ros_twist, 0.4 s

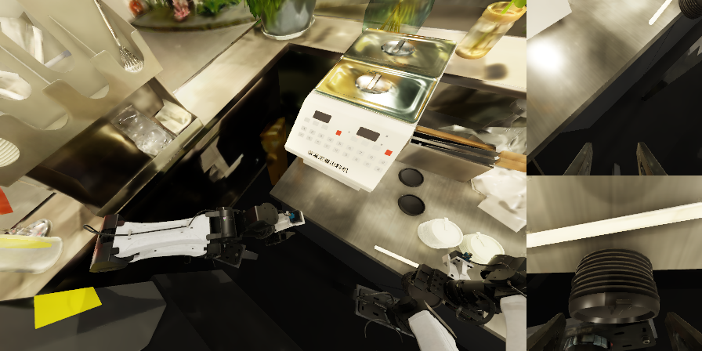R 87 -383 61, -9 4 -99, -33 -94 0, 93. L 141 49 128, 30 -62 -73, -90 -44 0, 42. Camera 34 15 729, 40 27 -88, 30 -94 -15

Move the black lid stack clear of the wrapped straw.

right_twist: {linear: {x: 0.002, y: 0.002, z: -0.005}, angular: {x: 0.00, y: 0.00, z: 0.00}}
right_gripper: {position: 0.095}
left_twist: {linear: {x: 0.000, y: 0.000, z: 0.000}, angular: {x: 0.00, y: 0.00, z: 0.00}}
left_gripper: {position: 0.042}
